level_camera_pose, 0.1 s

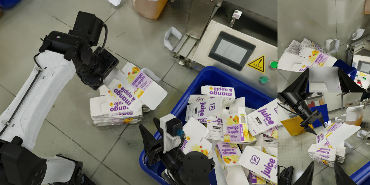R 29 596 210, -53 15 84, 84 23 49, 44. L -97 599 378, 25 92 30, 64 -40 66, 63. Camera 802, 0 89 46, 100 0 0
R507649302447515584584523549044 L476650344525592530564460566063

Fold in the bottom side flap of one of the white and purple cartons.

R507644304448507585584521550044 L476647344528590534562457565060
